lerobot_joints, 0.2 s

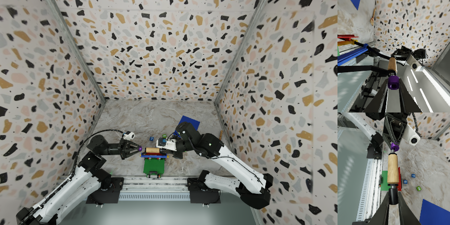R joints 53 58 71 -60 -23 -31, 108 -54 285, 8 73 -68, 99 -1 11, 18. L joints -28 33 25 8 60 -103, 116 79 284, 4 -100 0, 23 1 97, 22. Camera -133 -52 872, 64 -3 -76, 0 -100 4
{"right_j1.pos": 52.8, "right_j2.pos": 58.2, "right_j3.pos": 71.1, "right_j4.pos": -59.9, "right_j5.pos": -22.5, "right_j6.pos": -30.9, "right_grip.pos": 19, "left_j1.pos": -28.2, "left_j2.pos": 33.0, "left_j3.pos": 24.8, "left_j4.pos": 7.7, "left_j5.pos": 60.1, "left_j6.pos": -103.2, "left_grip.pos": 24}

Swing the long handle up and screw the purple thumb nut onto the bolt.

{"right_j1.pos": 52.5, "right_j2.pos": 59.7, "right_j3.pos": 71.9, "right_j4.pos": -58.8, "right_j5.pos": -22.9, "right_j6.pos": -31.3, "right_grip.pos": 0, "left_j1.pos": -30.2, "left_j2.pos": 30.8, "left_j3.pos": 24.0, "left_j4.pos": 6.2, "left_j5.pos": 58.6, "left_j6.pos": -85.1, "left_grip.pos": 0}
